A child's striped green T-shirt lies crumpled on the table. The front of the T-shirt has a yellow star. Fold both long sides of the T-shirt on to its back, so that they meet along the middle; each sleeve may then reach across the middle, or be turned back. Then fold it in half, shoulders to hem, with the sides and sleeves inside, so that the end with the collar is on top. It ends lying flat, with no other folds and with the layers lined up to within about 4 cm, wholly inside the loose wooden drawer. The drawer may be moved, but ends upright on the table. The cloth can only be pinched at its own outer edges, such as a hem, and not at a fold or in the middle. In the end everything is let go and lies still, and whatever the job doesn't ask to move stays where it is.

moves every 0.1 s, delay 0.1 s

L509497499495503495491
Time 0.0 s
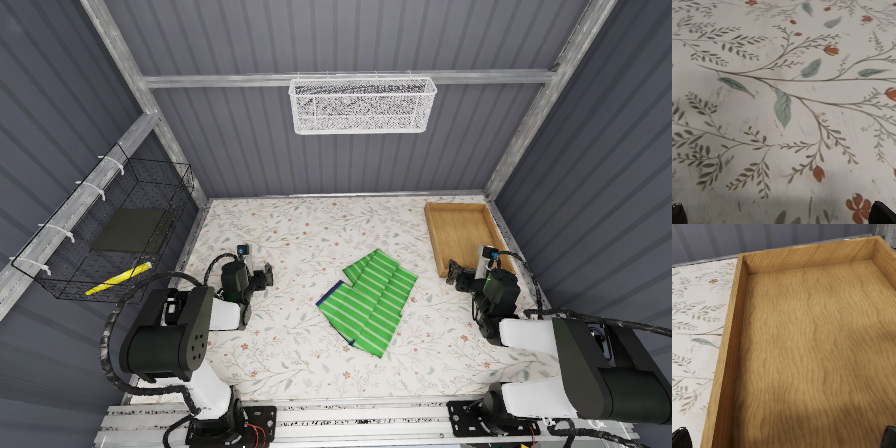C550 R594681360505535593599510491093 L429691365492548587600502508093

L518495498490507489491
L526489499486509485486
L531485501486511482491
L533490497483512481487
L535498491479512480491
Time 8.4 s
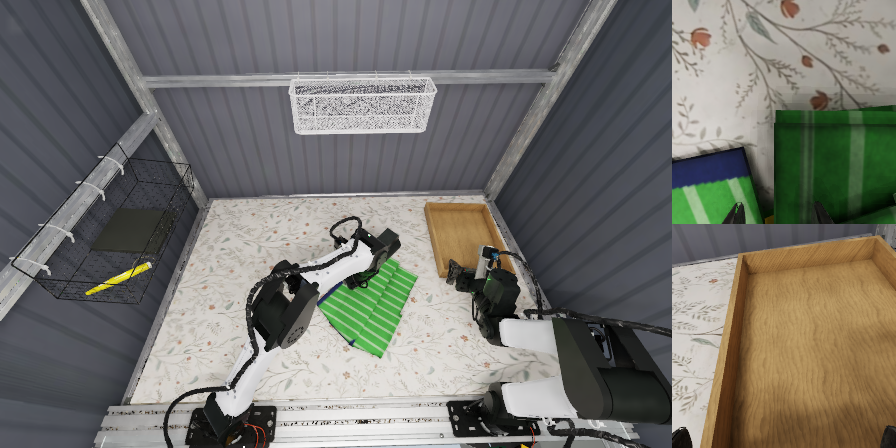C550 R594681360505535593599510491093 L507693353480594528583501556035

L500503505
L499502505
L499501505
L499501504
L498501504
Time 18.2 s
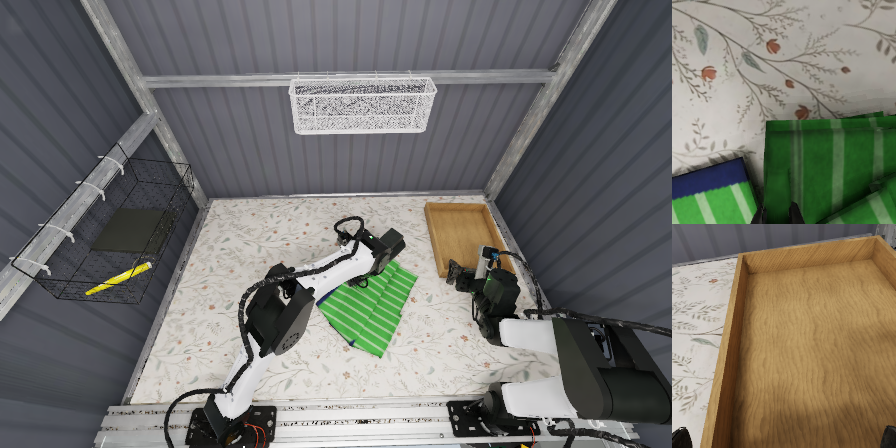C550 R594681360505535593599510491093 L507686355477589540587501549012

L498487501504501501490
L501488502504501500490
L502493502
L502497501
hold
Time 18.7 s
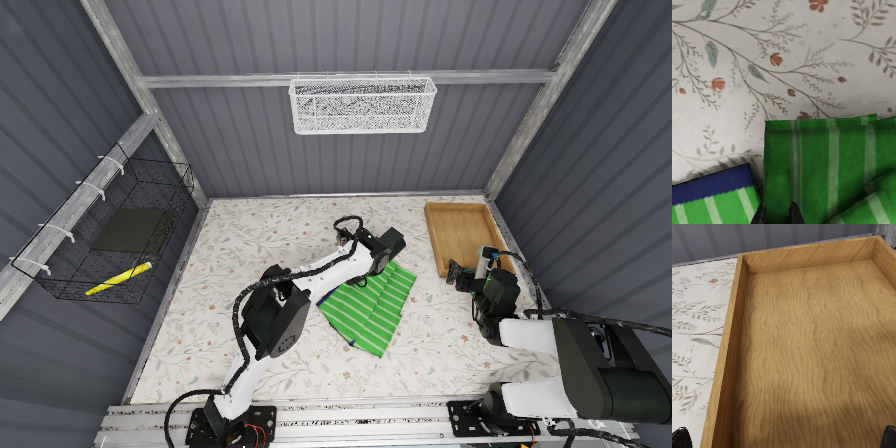C550 R594681360505535593599510491093 L506682355476587544588500547012

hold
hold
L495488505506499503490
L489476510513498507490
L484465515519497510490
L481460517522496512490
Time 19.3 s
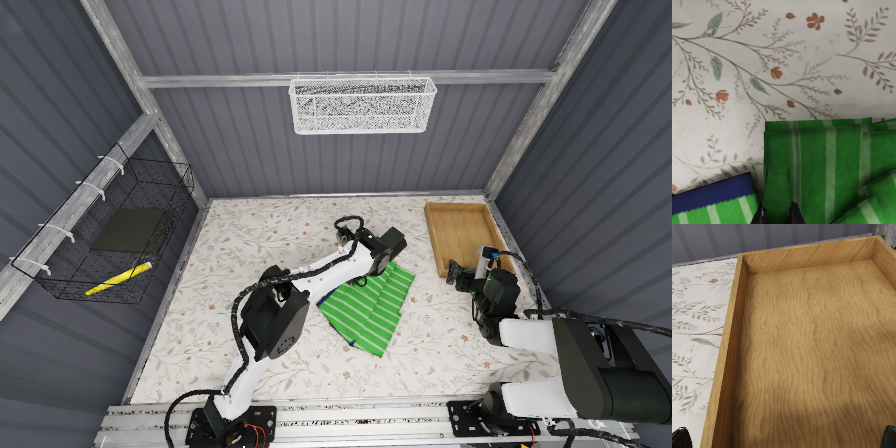C550 R594681360505535593599510491093 L505679357473583549588500548012

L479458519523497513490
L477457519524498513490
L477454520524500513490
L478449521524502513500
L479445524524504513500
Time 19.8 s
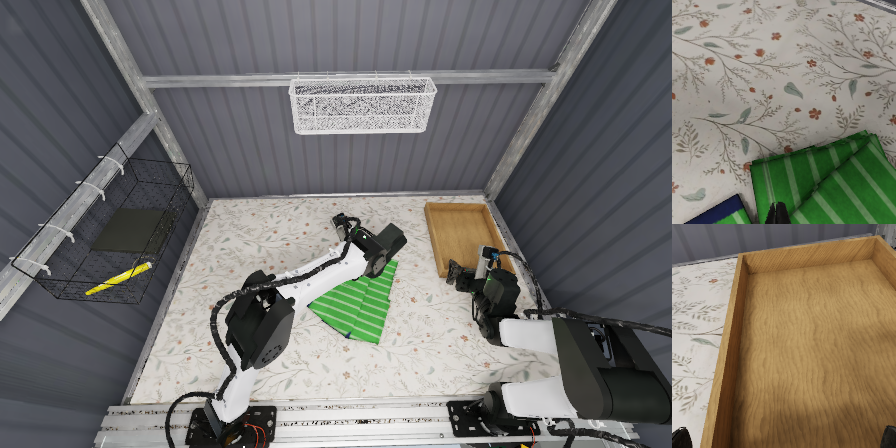C550 R594681360505535593599510491093 L498662362463561570588499548000

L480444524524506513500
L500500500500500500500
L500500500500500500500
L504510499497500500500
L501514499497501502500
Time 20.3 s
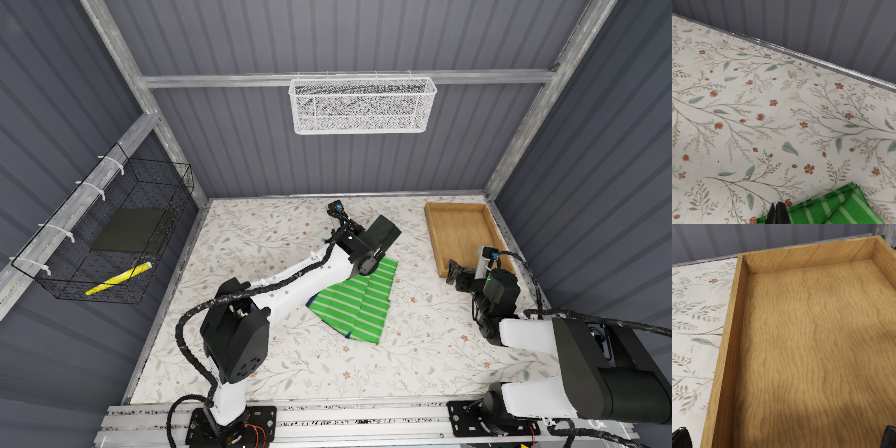C550 R594681360505535593599510491093 L494649365462546580589497545000

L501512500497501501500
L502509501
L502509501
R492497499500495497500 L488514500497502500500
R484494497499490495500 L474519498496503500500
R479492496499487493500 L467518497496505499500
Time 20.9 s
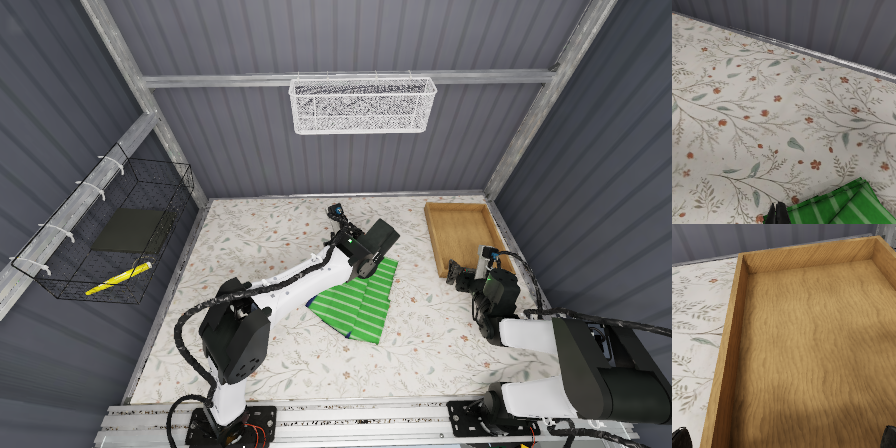C550 R594681360505536593599509492093 L492653364462547579590501543000

R473489495499484491493 L463509502498505496500
R470490495499483490493 L466505505500506494500
R471492495498483490500 L470507506499507494500
R472491496498483490500 L471511506499507495514
R472490497498482490500 L471512506498508495505
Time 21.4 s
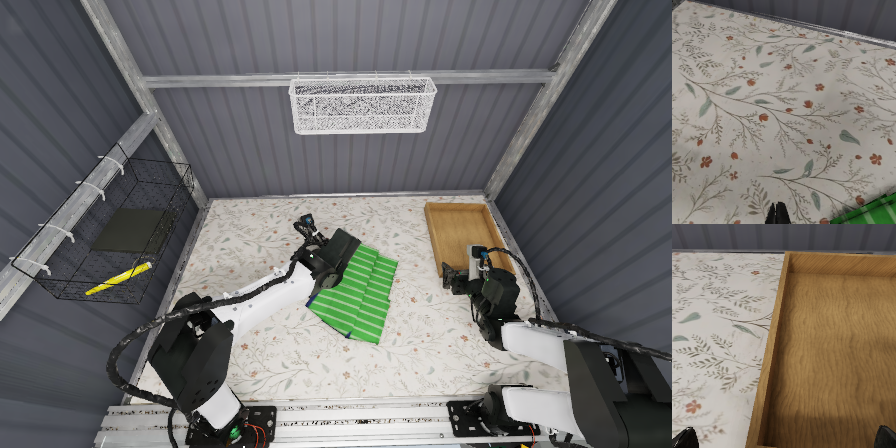C550 R585677358492537593600499509087 L473659361463552578591504540002

R472489498499483491500 L472512505499508495500
R471489497499482491493 L472511505499509495500
R471490495498482490493 L472511506499509495507
R472489495499483490500 L473511506500509495507
R472489495499482490500 L473511507500510495508
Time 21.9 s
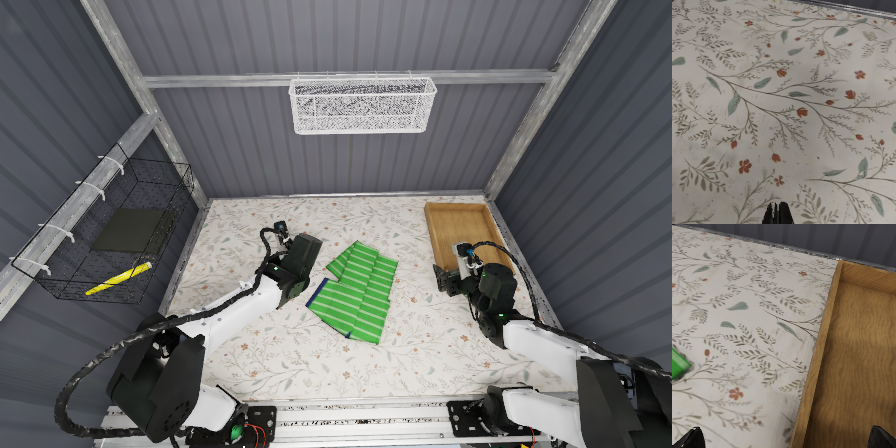C550 R576674357478540589595489529081 L457666359468556576593505536004

R471490495499482490500 L474511507500510495506
R472491495498483491500 L475510508500510496500
R471491494499482491492 L476511508501511496509
R472491493499482491492 L475512507501511496509
R473492493499483491500 L475511507502511496505
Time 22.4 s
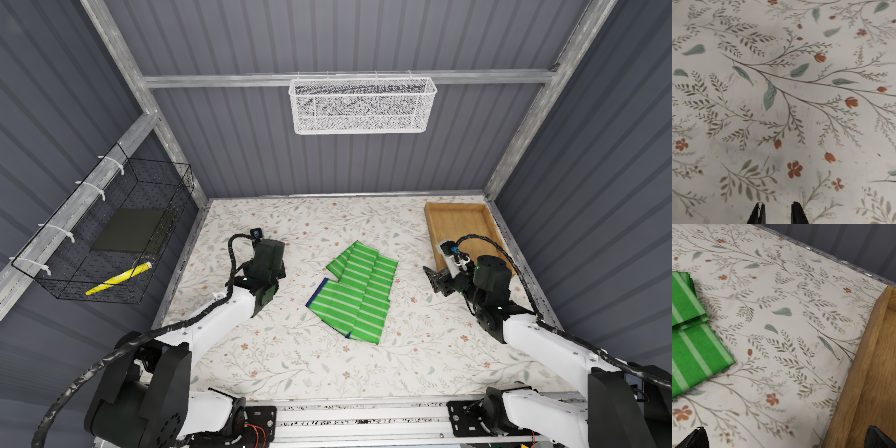C550 R566671356465544583586480547075 L441674358472561574595506531017

R472491493499482491500 L475510509502511496511
R472491493499482491500 L475509510503512496511
R473492493499482491500 L476508510503512496506
R472495492498482491493 L475511509502512496511
R472499491497482490493 L475513509502513497511
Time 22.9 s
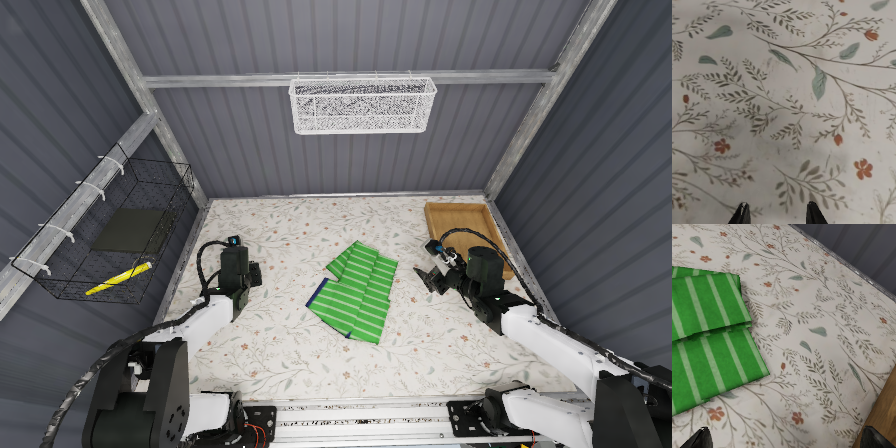C550 R557667355454548575572471563072 L425681356477565572597505526032

R473501491497482490500 L475516509501512497505
R470501490497480489500 L488511509502511497500
R467501489496478488500 L500502511504510498500
R463501488496476487493 L508496512505508498500
R462502487496475487493 L506496511505506498500
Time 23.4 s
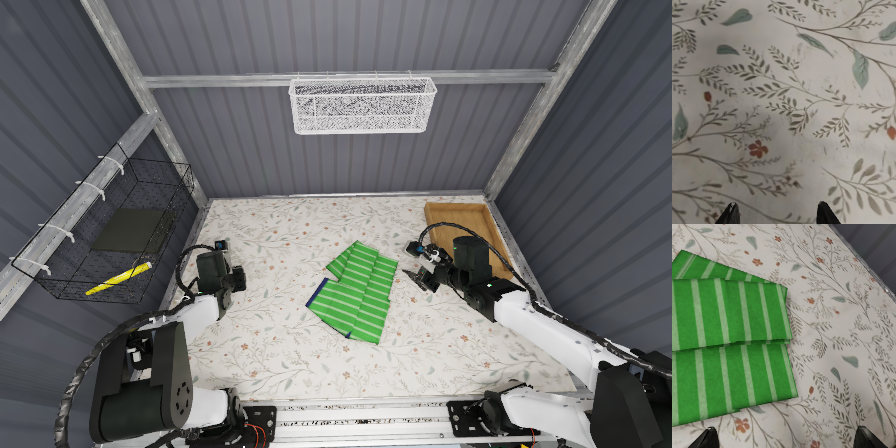C550 R546666353445556563552464578065 L416686356483568571598505519040

R464505485496475487493 L504497509505504498500
R465507484496475486500 L504497509505503498500
R465509484495475486494 L502498507504502498500
R465509484495475486500 L501499505
R465511483495475486495 L500499503
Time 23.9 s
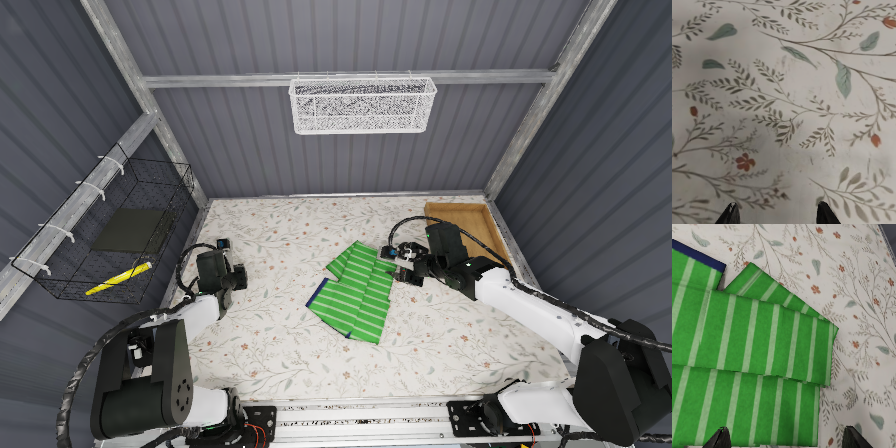C550 R531666351439566545521459589055 L418685358487565574599503515040

R466513481495475486500
R467514480495475486495
R468516480495475485500
R469517481495475485494
R469519480494475485500
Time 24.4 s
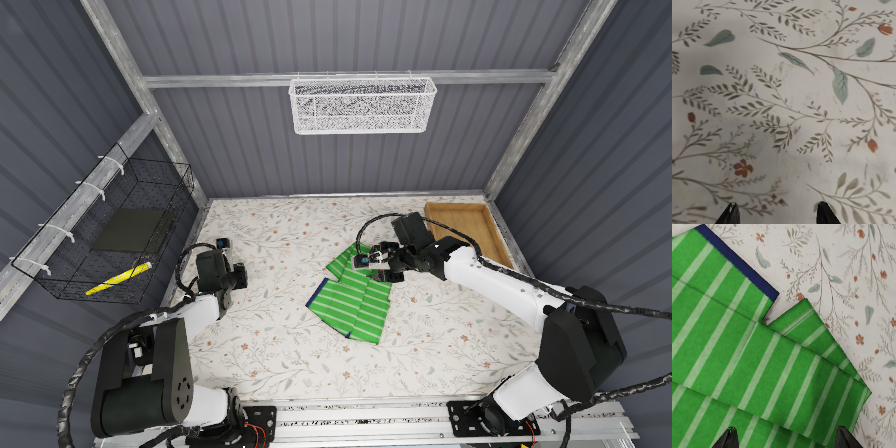C550 R516668349440576526487459591047 L418685359488564575599502514040

R471521480494475484494
R472523479494475484500
R474524478494475483495
R475526478495476482500
R477527478495476482494
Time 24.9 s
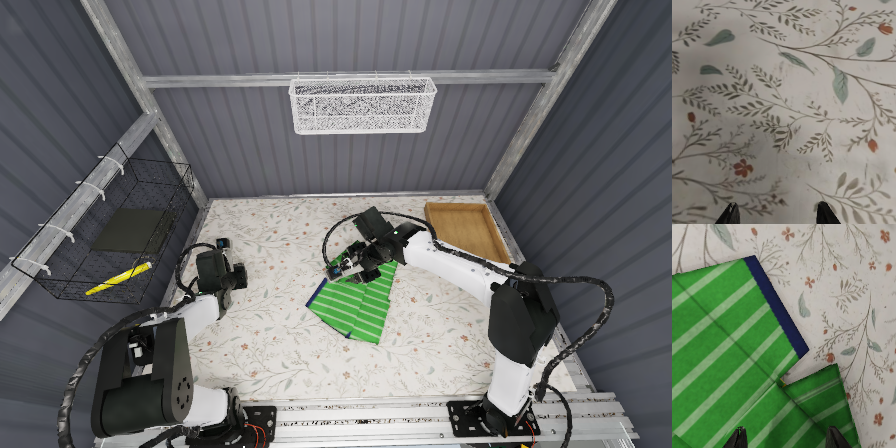C550 R500674346447585507455465582039 L418685359488564575599502514040

R478528478495476481500
R482528478494477481494
R488526479494480482500
R495523478494483483500
R505517480494488486500
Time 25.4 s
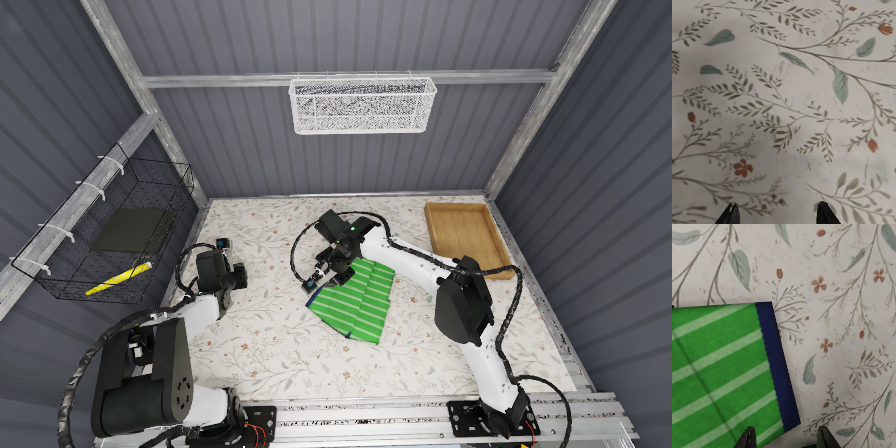C550 R485681344460591495430473566031 L418685359488564575599502515040

R507515481494490487500
R507514483494491488500
R503514485494492489500
R504516483494492488500
R506516481494492488500
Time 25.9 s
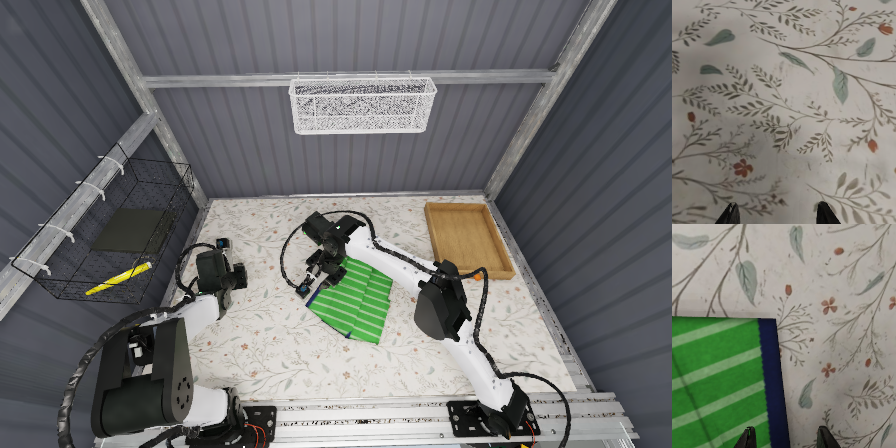C550 R481684343466594491422477558031 L418685359488564575599502515040

R507515482494493488500
R508514482494493489500
R509513483494494489500
R512513483494495489500
R513511484494497490500
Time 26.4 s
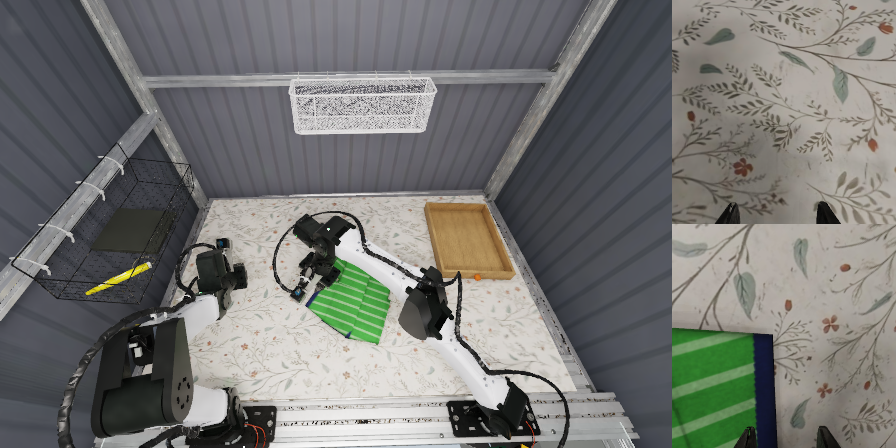C550 R477685342470595489417480552031 L418685358488565575599502515040

R515511484493497491500
R514510485494498492500
R513510487494498492500
R512510487494498492500
R511509489495499493500
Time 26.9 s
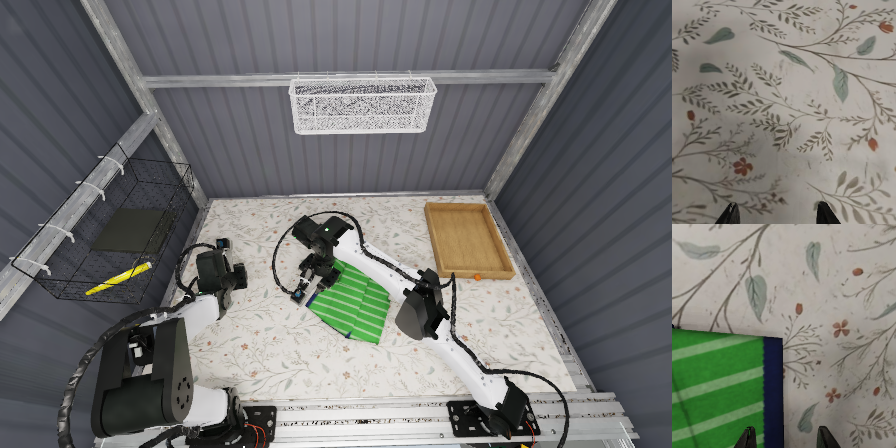C550 R478686341473595487416483551031 L418685358488565575599502515040

R510507490496499494500
R507503492497499496500
R504498496
R501497499
R499497501
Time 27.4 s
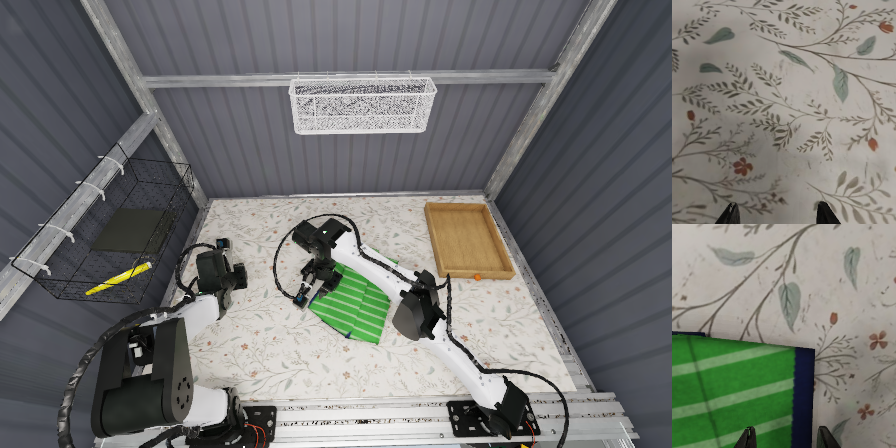C550 R481689338479596482414491551031 L418685358488565575599502515040

R498497502
R498498502
R498498502
hold
hold
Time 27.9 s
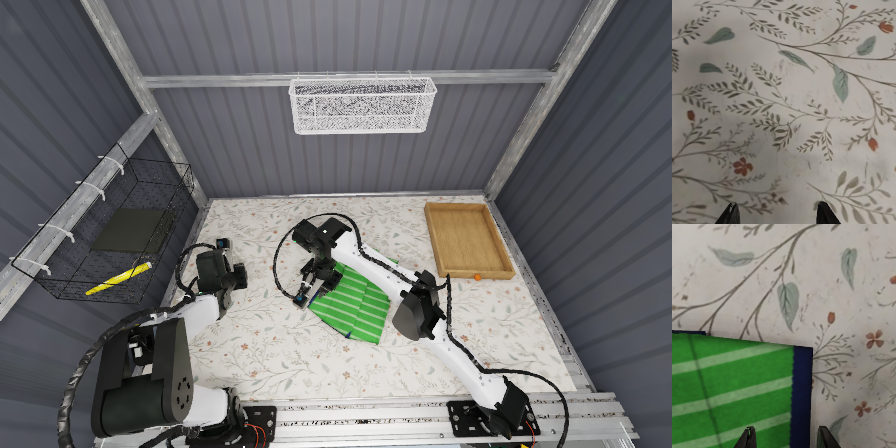C550 R481688338478596483414490551031 L418685358488565575599502515040

R500502500
R500503500
R500503500
R496511501500501500500
R493516502500502501500
R491520502
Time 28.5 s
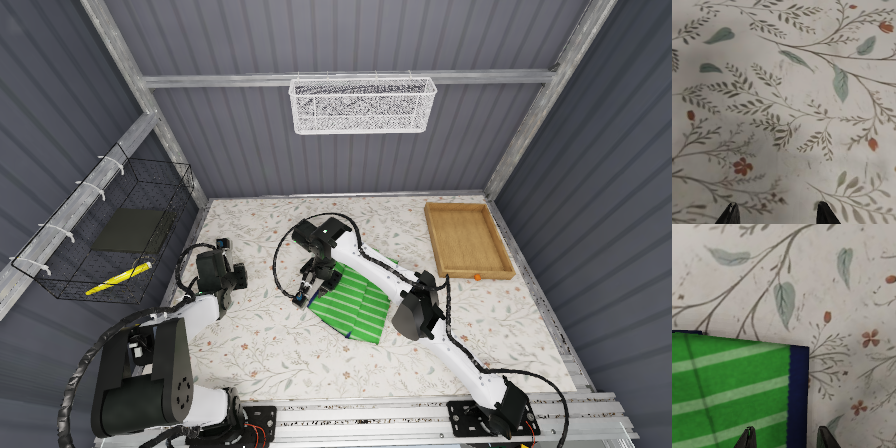C550 R481689338479596483414490551031 L418685358488565575599502515040

R490515503502502502500
R489511503502502503500
R492511502501502502500
R492505503502502503500
R492505503502502503500
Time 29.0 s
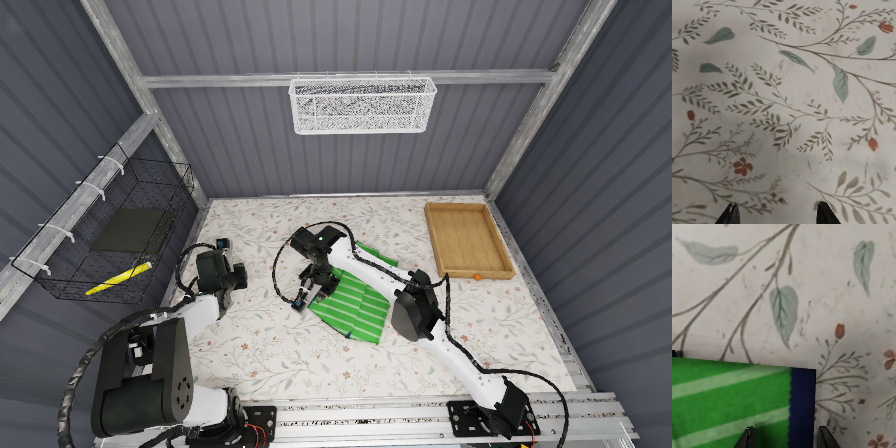C550 R479696338479596482414490551031 L418685358488565575599502515040

R494506502501502502500
R493503502501502502500
R495503501
R497503500
R497503500
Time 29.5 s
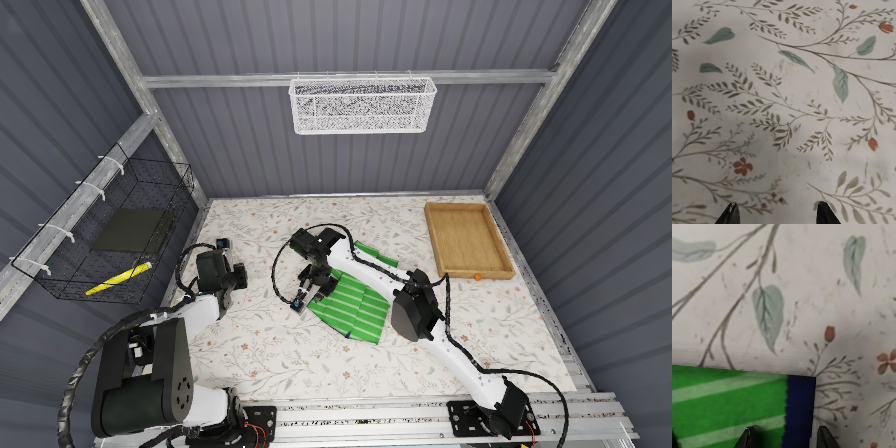C550 R478698339477596483415489551031 L418685358488565575599502515040

R497503500
R497503500
R497503500
R498503500
R499503500
R500503500
R501504499
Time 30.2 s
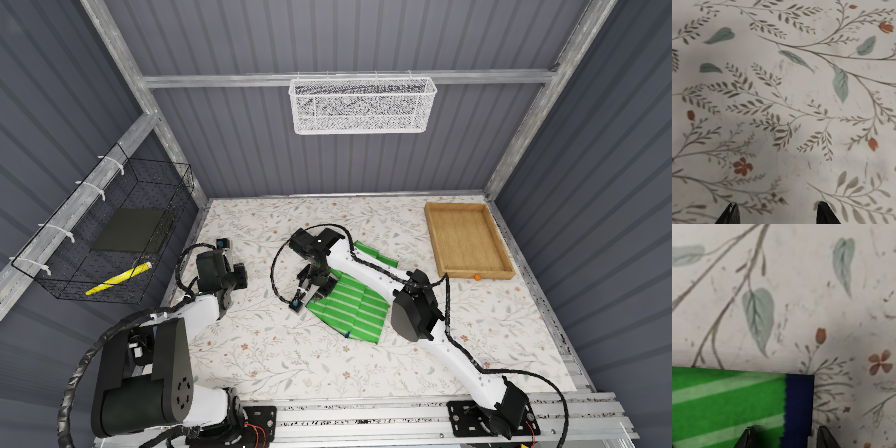C550 R477698339476596484415487552031 L418685358488565575599502515040

R502503499
R502503498
R502503498
R502503498
R502503499
R502503499
R509503498
R516503496
R525503496
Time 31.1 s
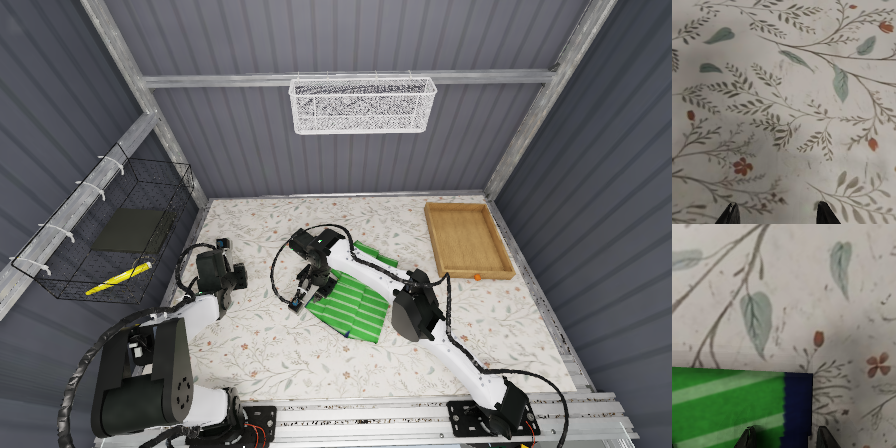C550 R477698338475596484416487552031 L418685358488565575599502515040

R529503499
R527502504
R526502509504500501500
R520502510505500501500
R515502509504499501500
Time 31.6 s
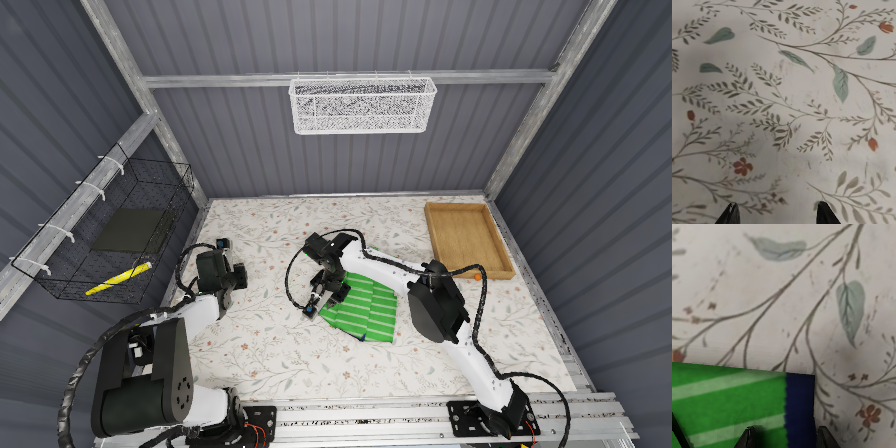C550 R487698334477595481416491554031 L418685358488565575599502515040

R509494509504499501500
R507486508504499500500
R504486509501498497500
R501486510499498494500
R498485512498498492500
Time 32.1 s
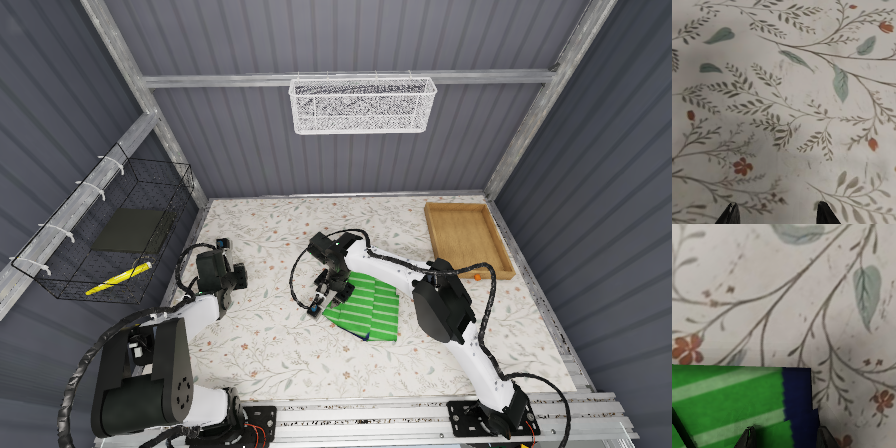C550 R489697335478596482416490553031 L418685358488565575599502515040

R500487508496498490500
R507488501496498492500
R512488496497499494500
R516488493497499495500
R510486498
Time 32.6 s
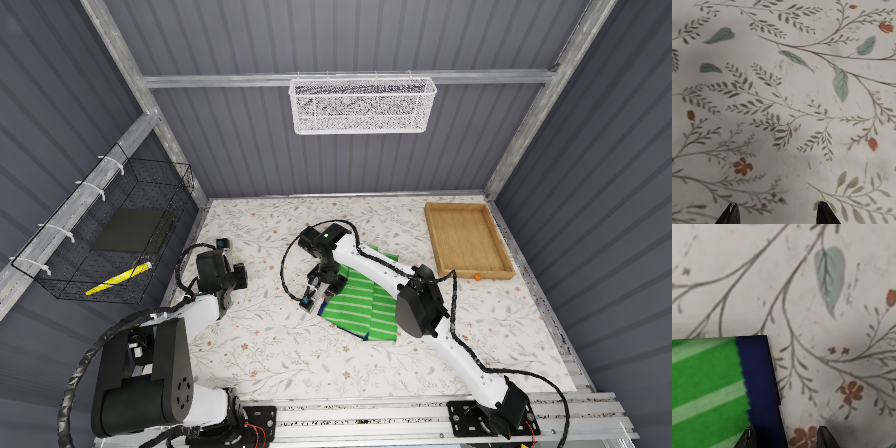C550 R486697338485596478415499553031 L418685358488565575599502515040

R507485501
R505485502
R502486503
R499487503503499502500
R498488504503499502500
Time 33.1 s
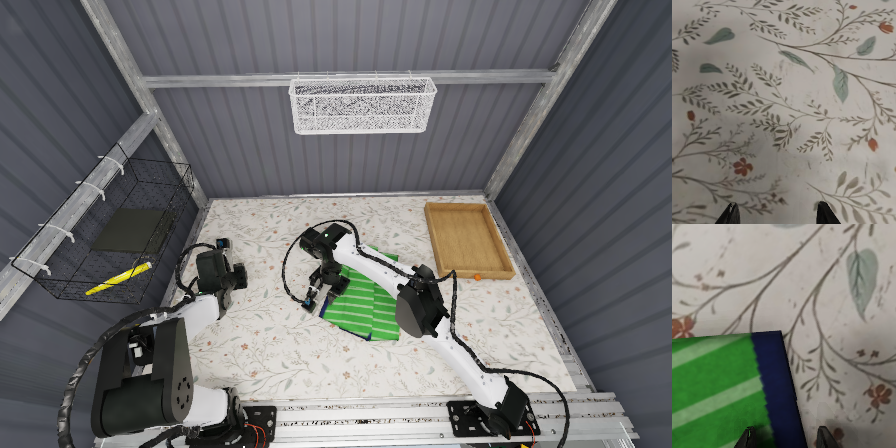C550 R489697337489596476415503552031 L418685358488565575599502515040

R498489503502500502500
R498490503
R500495501
R500497500
R500497500
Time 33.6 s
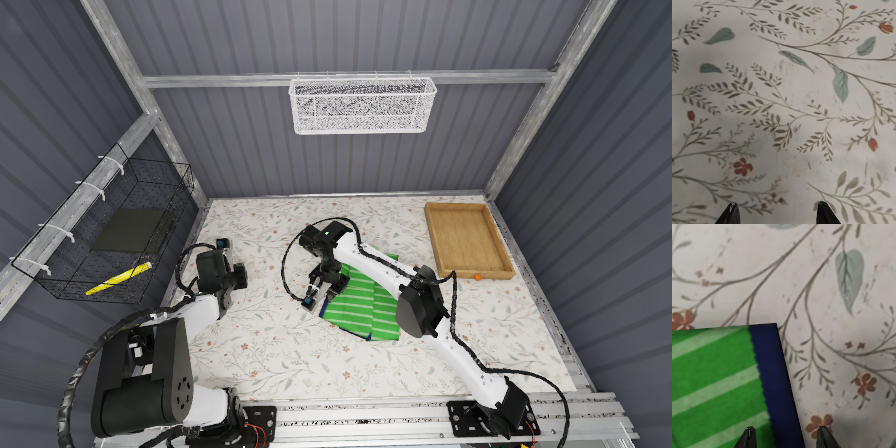C550 R488695338488597478414501551031 L418685358488565575599502515040

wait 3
R500502500
R500502500
R500502500
R500502500
R500502500
R499502500
R500502500
R499502500
R497503493500494500500
R496503486500487500500
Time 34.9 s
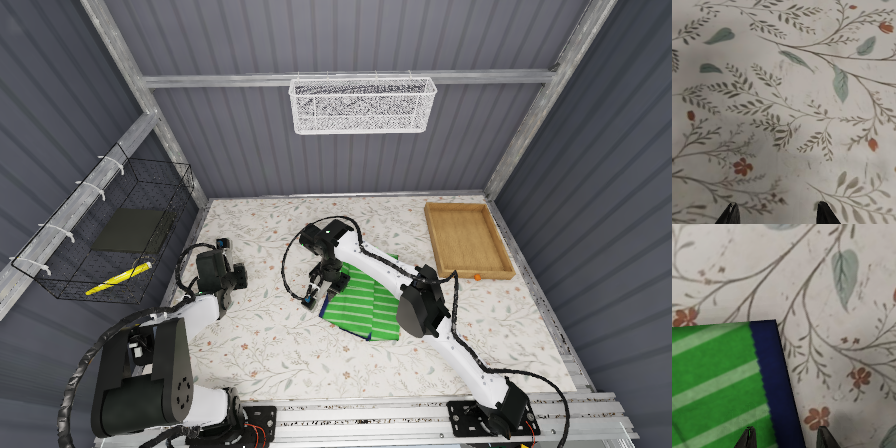C550 R488693338487597478414500551031 L418685358488565575599502515040

R495504481500483500500
R494505478500481499500
R495505478500483499500
R497508485499488499500
R500511492500493499500
